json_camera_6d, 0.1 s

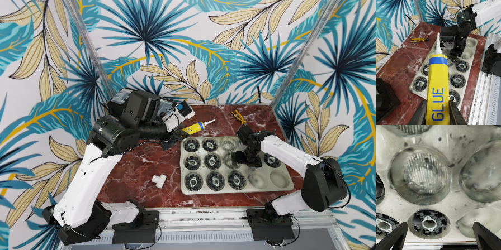R 281 206 836, -3 62 78, 100 4 1, 91. L -12 23 546, 70 7 71, 43 76 -49, 28. Camera 862, 2 -62 -79
{"right": {"position": [0.281, 0.206, 0.836], "rotation": [0.023, -0.782, 0.623, 0.999, 0.037, 0.009], "gripper": 0.091}, "left": {"position": [-0.012, 0.023, 0.546], "rotation": [0.571, -0.649, -0.503, 0.426, 0.758, -0.495], "gripper": 0.028}}

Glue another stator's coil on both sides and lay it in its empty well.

{"right": {"position": [0.321, 0.139, 0.885], "rotation": [-0.036, -0.781, 0.623, 0.999, -0.015, 0.039], "gripper": 0.092}, "left": {"position": [-0.012, 0.023, 0.546], "rotation": [0.572, -0.647, -0.504, 0.424, 0.759, -0.493], "gripper": 0.025}}
